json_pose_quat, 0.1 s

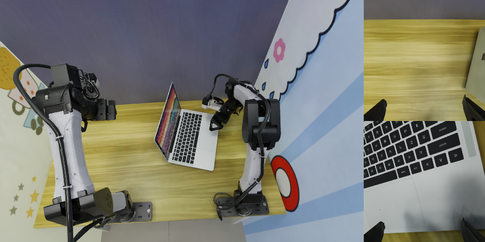R 372 -167 48, -5 42 -90, 83 -48 -27, 88. L 274 270 311, 47 -1 -88, 1 -100 2, 92. Camera -127 0 867, 54 -1 -84, -5 -100 -2
{"right": {"position": [0.372, -0.167, 0.048], "rotation": [0.204, -0.856, -0.468, -0.081], "gripper": 0.088}, "left": {"position": [0.274, 0.270, 0.311], "rotation": [0.008, 0.970, 0.005, 0.243], "gripper": 0.092}}

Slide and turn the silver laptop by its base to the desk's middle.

{"right": {"position": [0.405, -0.163, 0.052], "rotation": [0.229, -0.809, -0.524, -0.136]}}
